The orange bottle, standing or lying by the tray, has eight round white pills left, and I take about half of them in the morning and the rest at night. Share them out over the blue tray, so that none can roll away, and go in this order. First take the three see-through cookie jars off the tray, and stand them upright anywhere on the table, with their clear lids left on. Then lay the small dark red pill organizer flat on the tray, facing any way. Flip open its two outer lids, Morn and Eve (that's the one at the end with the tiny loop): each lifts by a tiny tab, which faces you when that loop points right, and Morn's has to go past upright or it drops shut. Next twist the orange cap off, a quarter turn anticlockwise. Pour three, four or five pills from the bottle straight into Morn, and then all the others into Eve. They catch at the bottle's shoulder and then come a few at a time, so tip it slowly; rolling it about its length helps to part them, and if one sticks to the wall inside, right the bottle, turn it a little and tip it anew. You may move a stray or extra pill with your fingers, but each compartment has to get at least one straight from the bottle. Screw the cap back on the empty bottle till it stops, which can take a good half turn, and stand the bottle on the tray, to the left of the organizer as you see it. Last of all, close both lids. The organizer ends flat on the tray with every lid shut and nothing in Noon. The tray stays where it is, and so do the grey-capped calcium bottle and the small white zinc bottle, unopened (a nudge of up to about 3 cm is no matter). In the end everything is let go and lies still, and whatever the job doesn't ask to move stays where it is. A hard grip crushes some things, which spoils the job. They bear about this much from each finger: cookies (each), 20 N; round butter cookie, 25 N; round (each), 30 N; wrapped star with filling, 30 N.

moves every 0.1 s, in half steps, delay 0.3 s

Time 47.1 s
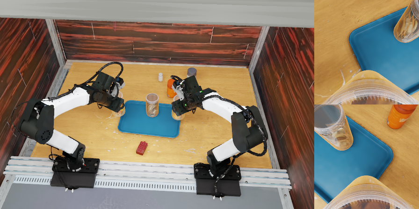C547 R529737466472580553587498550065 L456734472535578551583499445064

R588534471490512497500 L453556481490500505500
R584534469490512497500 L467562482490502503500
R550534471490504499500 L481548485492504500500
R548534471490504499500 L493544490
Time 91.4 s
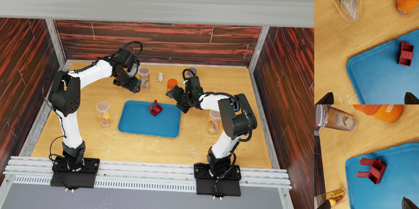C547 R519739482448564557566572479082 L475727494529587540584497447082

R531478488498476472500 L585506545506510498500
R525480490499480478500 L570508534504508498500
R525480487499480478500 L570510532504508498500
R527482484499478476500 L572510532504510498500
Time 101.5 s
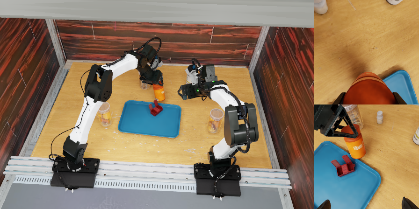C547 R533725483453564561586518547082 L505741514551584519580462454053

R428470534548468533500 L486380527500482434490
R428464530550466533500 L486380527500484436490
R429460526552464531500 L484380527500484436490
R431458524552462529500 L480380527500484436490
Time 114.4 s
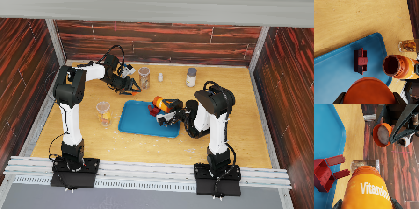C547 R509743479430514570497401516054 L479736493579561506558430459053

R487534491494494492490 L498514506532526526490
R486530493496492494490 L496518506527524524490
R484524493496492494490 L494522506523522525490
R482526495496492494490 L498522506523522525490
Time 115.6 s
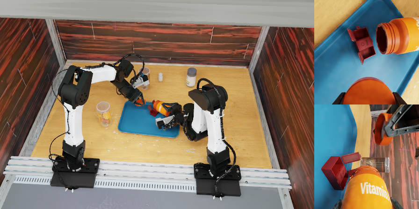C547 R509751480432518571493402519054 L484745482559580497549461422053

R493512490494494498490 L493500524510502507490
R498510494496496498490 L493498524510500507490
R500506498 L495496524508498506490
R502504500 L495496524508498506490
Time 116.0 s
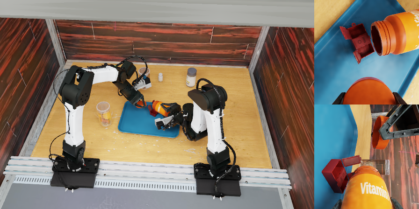C547 R508751479431519570492402518054 L485746481556583495545465418053

L495496520508498504490
L495500512504498504490
L496502506
hold
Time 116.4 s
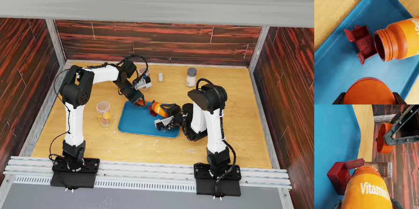C547 R507752478430520568491402520054 L485746483555583498546467417053

hold
hold
hold
R500500500496502504490
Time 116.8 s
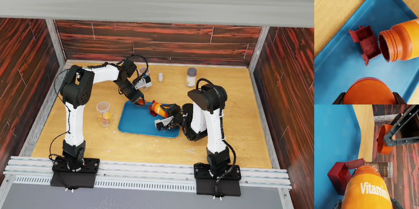C547 R507752478430520568491402520054 L485746484554584499547469417053

R498500498492502508490
R498500496489504511490
R500500496487506513490
R500500496485506515490
R500502496483506515490
R500502498475508521490
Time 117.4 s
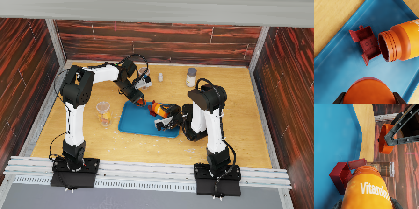C547 R507753478430521568492403522054 L485746484554584499547470417053

R500502498467512526490
R500502500462514532490
R500500500458514535490
R500494504458516537490
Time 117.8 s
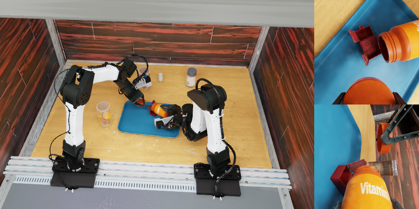C547 R507753478430521568501405531054 L485746484554584499547470417053

R500490504458516537490
R500484506458516539490
R498480506460518540490
R500482508460518540490
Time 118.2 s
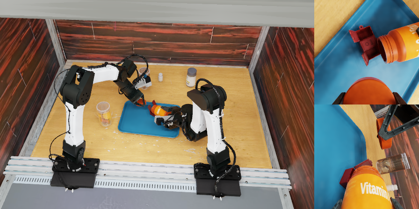C547 R507756477430525567515414549054 L485746484554584499547470417053

R500484508458518539490
R498482508460518538490
R501480510460520538490
R500482508460520538490
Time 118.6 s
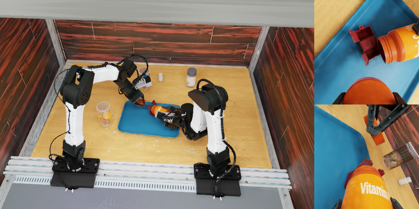C547 R506756477430528566532429563054 L485746484554584499547470417053

R500484508458520539490
R500482508472516530490
R500480506483512521490
R500482506493508512490
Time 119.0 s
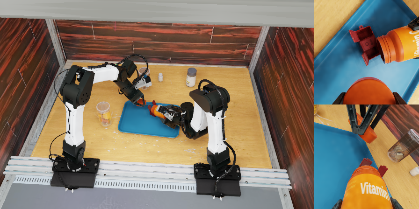C547 R506756477431530566547449572054 L485746484554584499547470417053

R500480506498506508490
R498478506500504506490
R498478506502504506490
R498480506502502504490
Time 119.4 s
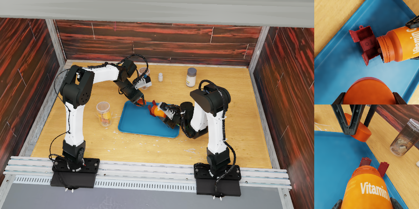C547 R506756477432531566554461575054 L485746484554584499547470417053

R498488504
R500496502
hold
hold
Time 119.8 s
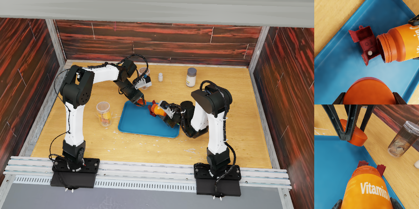C547 R506754477432530567556462574054 L485746484554584499547469417053

hold
R500502500492504508490
R500502500483508517490
R500502498475510523490
R500504498471512526490
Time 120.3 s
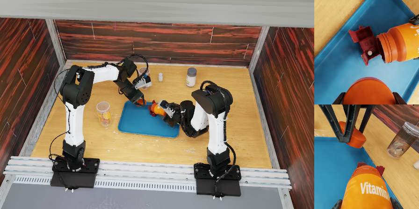C547 R506754477432529567556463574054 L485746483554584499546469417053

R500504498470512528490
R500504498470512528490
R500504498468514530490
R500504498468514530490
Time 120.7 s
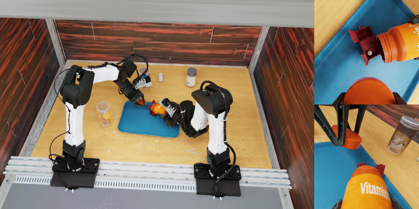C547 R506753477432530567562474574054 L485746483554584499546469417053

R500504498475510521490
R500504498485506513490
R500504498492502506490
hold
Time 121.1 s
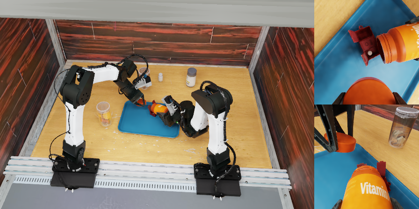C547 R505753477432530567570496572054 L485746483554584499546469417053

hold
hold
hold
hold
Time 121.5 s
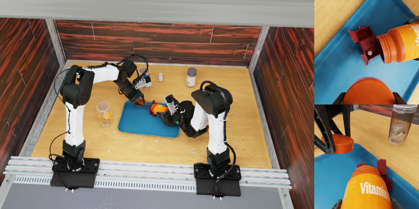C547 R505754477432531567571502570054 L485746483554584499546469417053

hold
R500502500490504509490
R500502500481508517490
R502502500471512526490
R500502500468514530490
R500502500466514532490
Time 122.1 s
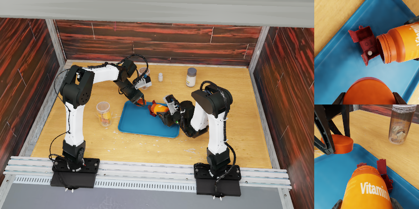C547 R505754477432531567572505570054 L485746483554584499546469417053

R500500500464514532490
R500500502464514532490
R500500502464516532490
R500498502464516532490
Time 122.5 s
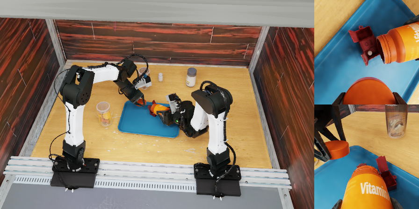C547 R505753477432531567574522564054 L485746483554584499546469417053

R500496502464516532490
R500494504475512523490
R500492504487508515490
R498490504494504508490
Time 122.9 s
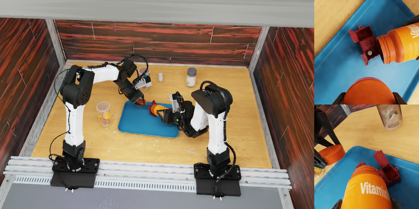C547 R505754476433533566572547551054 L485746483554584499546469417053

R498490504
R500490504
R498490504
R500492504
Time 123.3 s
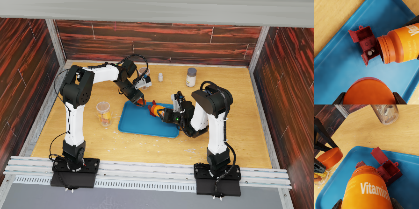C547 R505754476433533566570556543054 L485746483554584499546469417053

R500494504
hold
hold
hold
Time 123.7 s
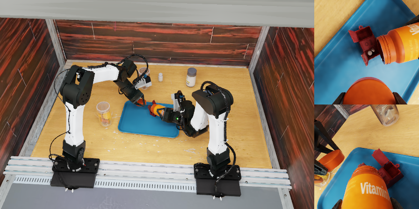C547 R505753477432533566570557543054 L485746483554584499546469417053

R502500502492504506490
R502500502483508515490
R500498502475512523490
R500500502471514526490
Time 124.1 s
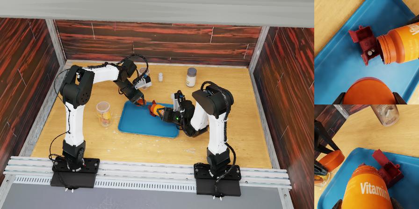C547 R505753477432533566570557543054 L485746483554584499546469417053

R502500502470514528490
R500502500470514528490
R500502500468514530490
R500502500468514530490
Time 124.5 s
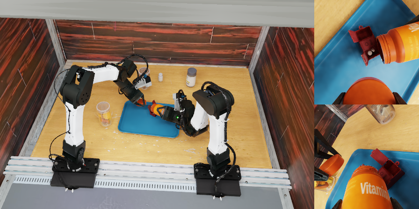C547 R505753477433533566567566535054 L485746483554584499546469417053

R500500502475510521490
R500500500485506515490
R500500500492504508490
hold
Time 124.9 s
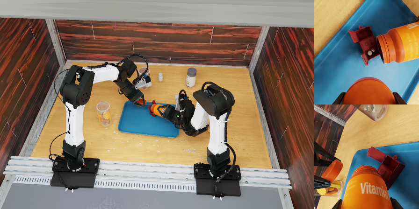C547 R505752477433534566559578519054 L485746483554584499546469417053

hold
hold
hold
hold
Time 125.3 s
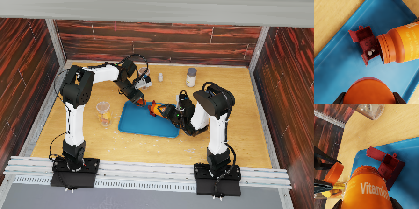C547 R504752477433534566555583513054 L485746483554584499546469417053

hold
hold
hold
R500504498
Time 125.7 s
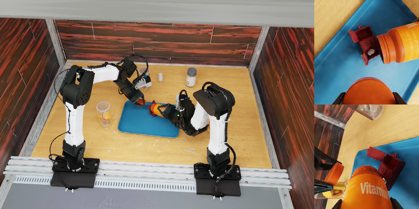C547 R504752477433534566554583512054 L485746483554584499546469417053

R500506498
R500506498
R500506498
R500506498
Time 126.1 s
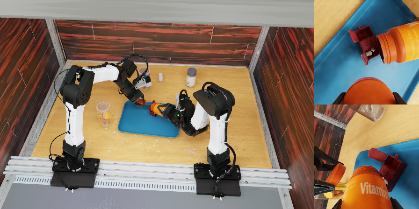C547 R504751478433533566554583513054 L485746483554584499546469417053

R500504498
R500504498
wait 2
R500498498502498500490 L503490510504512500490
R502494498502500502490 L507480522510522499490
R502492496504500504490 L512472529514532499490
R502488496506500506490 L508472530514536501490
R510490507506500506490 L503476524512536501490
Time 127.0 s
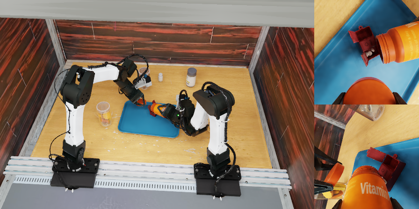C547 R504752478433533566554583512054 L485745484554584499545470416053

R517492519506500508490 L499482516508536504490
R522494529506498508490 L494492504504526504490
R524492533506498508490 L492500494500516502490
R518486535508496508490 L491504488498510502490
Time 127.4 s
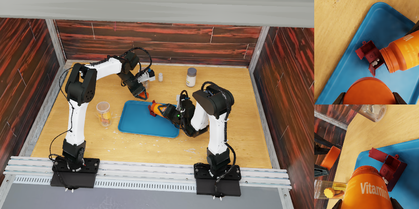C547 R505751478433531567553584514054 L488740491554584498531477408053

R514478535512494507490 L493504490498506500490
R506482526514490499490 L494504494
R499486514513490489490 L496502496
R490488507513488483490 L496502496
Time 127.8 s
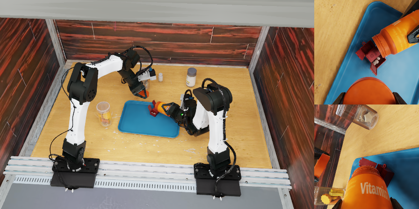C547 R510753482434530569551585512054 L488739491553585495524479405053

R490494505513488479490 L496504496
R492490504513488477490 L498504496
R490488505513488477490 L498504496
R490486505518486469490 L498504496
